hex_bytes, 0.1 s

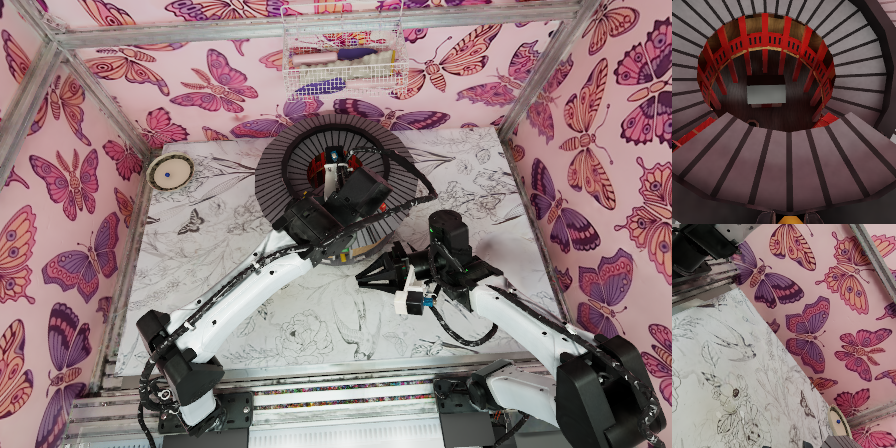R 45 643 193, -97 11 -22, -21 -79 57, 12. L 5 591 346, 4 70 72, 100 -9 3, 13. Camera 869, -1 90 44, 100 1 0

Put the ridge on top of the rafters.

800800800800800800E0280C81481E81F8077F8FFF
